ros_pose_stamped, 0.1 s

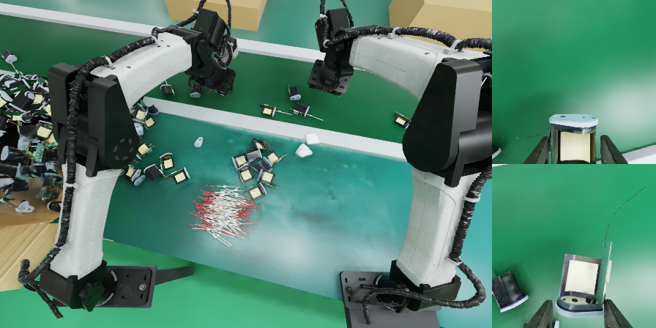R 539 -238 62, 44 -21 -87, -39 -92 3, 41. L 547 71 49, 39 -23 -89, -46 -89 2, 41. Camera 55 -5 557, 41 1 -91, 1 -100 -1
right_pose: {position: {x: 0.5394, y: -0.2379, z: 0.0622}, orientation: {x: 0.949, y: -0.191, z: 0.244, w: 0.063}}
right_gripper: {position: 0.0414}
left_pose: {position: {x: 0.5470, y: 0.0713, z: 0.0487}, orientation: {x: 0.946, y: -0.226, z: 0.224, w: 0.066}}
left_gripper: {position: 0.0407}

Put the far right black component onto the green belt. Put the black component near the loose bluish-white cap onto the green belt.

right_pose: {position: {x: 0.5510, y: -0.2335, z: 0.0245}, orientation: {x: 0.955, y: -0.174, z: 0.234, w: 0.049}}
right_gripper: {position: 0.0359}
left_pose: {position: {x: 0.5612, y: 0.0803, z: 0.0209}, orientation: {x: 0.953, y: -0.189, z: 0.232, w: 0.050}}
left_gripper: {position: 0.0357}
